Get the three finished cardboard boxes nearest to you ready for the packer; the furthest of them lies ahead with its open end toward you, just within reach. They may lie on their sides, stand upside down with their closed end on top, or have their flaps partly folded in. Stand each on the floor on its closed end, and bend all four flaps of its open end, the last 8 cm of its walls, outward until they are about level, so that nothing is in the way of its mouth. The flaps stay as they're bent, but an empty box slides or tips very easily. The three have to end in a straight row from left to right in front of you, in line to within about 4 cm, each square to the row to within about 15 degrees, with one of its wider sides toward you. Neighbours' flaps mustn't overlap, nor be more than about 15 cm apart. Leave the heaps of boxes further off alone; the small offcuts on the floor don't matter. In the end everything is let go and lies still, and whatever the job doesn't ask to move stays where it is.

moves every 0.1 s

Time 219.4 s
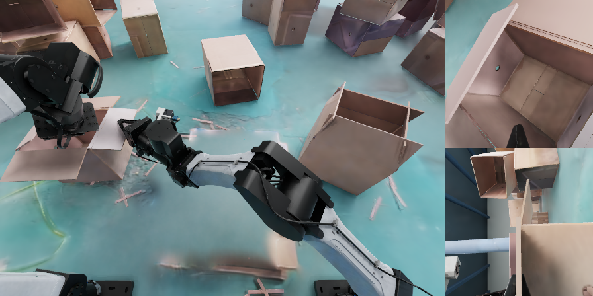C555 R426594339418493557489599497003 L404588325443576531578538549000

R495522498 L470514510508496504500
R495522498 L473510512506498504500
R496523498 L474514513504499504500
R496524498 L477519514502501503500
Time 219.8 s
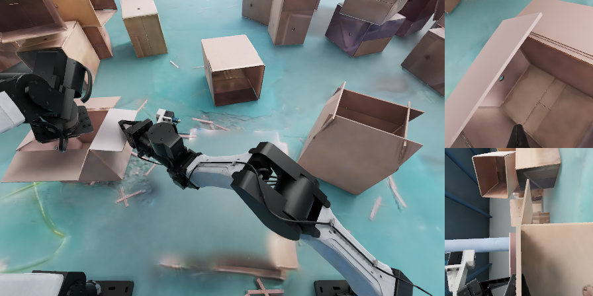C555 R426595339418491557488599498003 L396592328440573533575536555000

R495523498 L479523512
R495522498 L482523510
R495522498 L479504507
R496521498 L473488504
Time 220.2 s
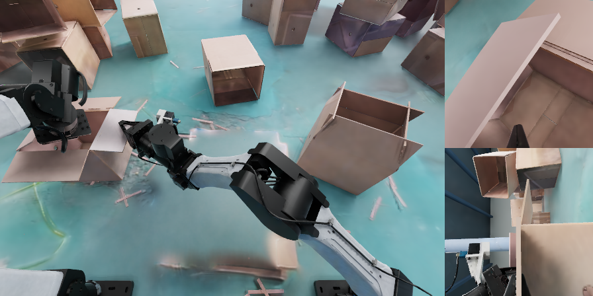C555 R426595339418490556487599499003 L389597331440573533575537555000

R495521498 L477485500
R496520498 L481477501
R497518500498500497498 L479472498
R498516500498500497498 L472466497
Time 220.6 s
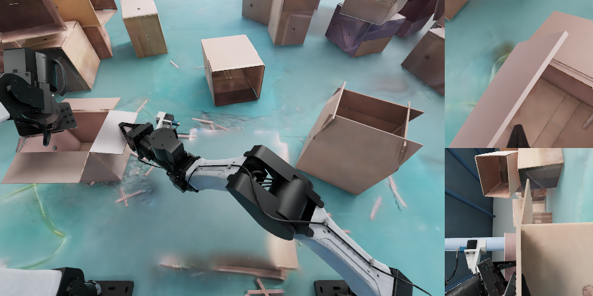C555 R426597338419487557485599500003 L383591333441573534576536555000

R498515500498500496498 L467463496
R499514500498499496498 L477475495
R499512500498499496498 L474487495497502501500
R499512500497500496498 L468496495496502501500
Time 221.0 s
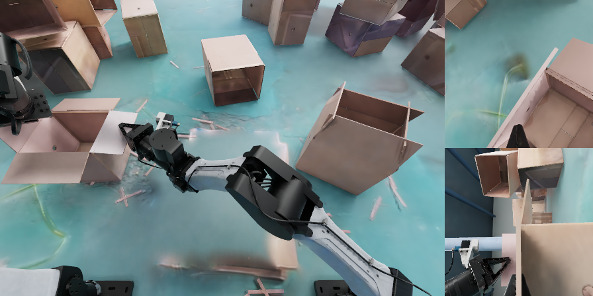C555 R426597338418487556485599501003 L375582333441572536576535555000

R500512501497500496498 L470498495497501501500
R500512501497500496498 L465503497497500502500
R499512501497500497498 L464508499498501502500
R500510501497500497498 L470507500
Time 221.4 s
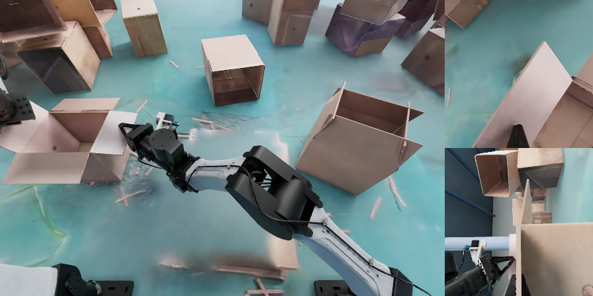C555 R426597338418487556485599501003 L365584331441574534576536554000

R500510501498500497498 L470515500
R500510501498500498498 L471521501
R500510501498500498498 L477520501
R500509501498500498498 L481530501
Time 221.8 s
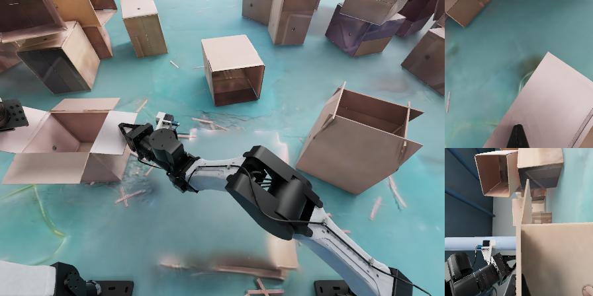C555 R426597338418487556485599501003 L357589331441574534576536554000

R500509501498500498498 L487534501
R500509501498500498498 L490531501
R500508501498500498498 L493512500
R500507501498500498498 L495493500
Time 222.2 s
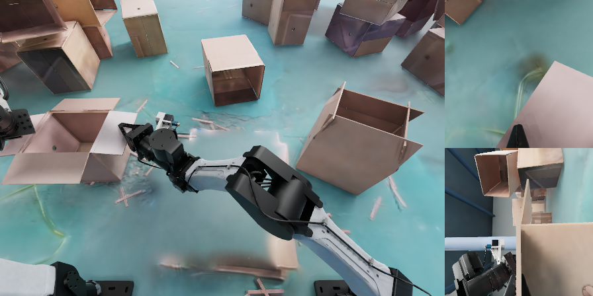C555 R426597338418487556485599501003 L355596331441573534576536554000

R500507501498500498498 L497485499
R500506501498500498498 L497481499
R500506501498500498498 L498483497
R500505501498500498498 L500488495
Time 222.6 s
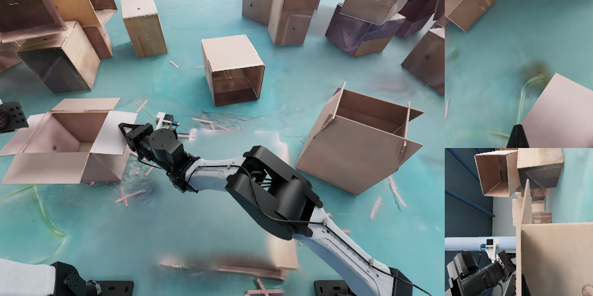C555 R426597338418487556485599501003 L354591333440572535575536555000

R500505501498500498498 L500491494
R500504501498500498498 L500491494
R500504501498500498498 L500490495
R500504501498500498498 L500490495
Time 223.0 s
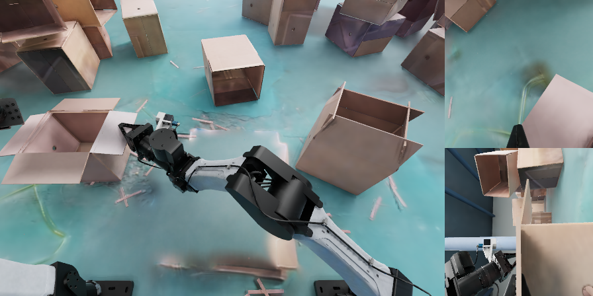C555 R426597338418487556485599501003 L354588333440572535575536555000

R500504501498500498498 L500492495
R500504501498500498498 L500496495
R500504501498500498498 L500498495
R500504501498500498498 L500498495
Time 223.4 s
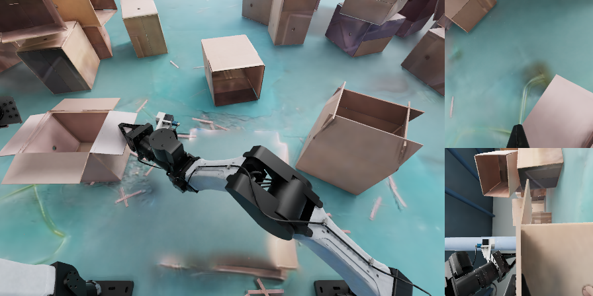C555 R426597338418487556485599501003 L354587332440572534576536554000

R500504501498500498498 L500498496
R500504501498500498498 L500498496
R500504501498500498498 L499497497
R500504501498500498498 L499497497
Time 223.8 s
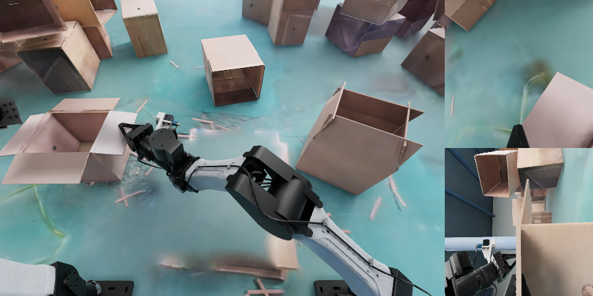C555 R426597338418487556485599501003 L354587332440573534576537554000

R500504501498500498498 L500496498
R500504501498500498498 L500496499
R500504501498500498498 L501496500
R500504501498500498498 L501496500
R500504501498500498498 L501496500
R500504501498500498498 L501496500
R500504501498500498498 L501496500
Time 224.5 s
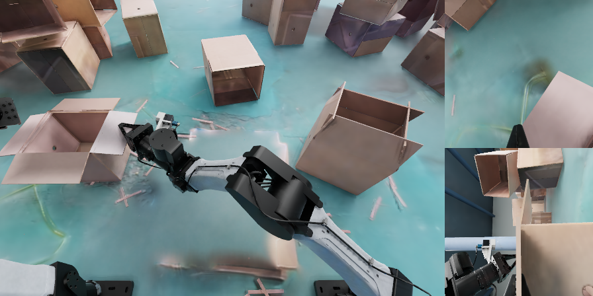C555 R426597338418487556485599501003 L354587331440573533576537554000

R500504501498500498498 L500497500
R500504501498500498498
R500504501498500498498
R500504501498500498498
R500504501498500498498
R500502501498500498528 L513494500501508499500
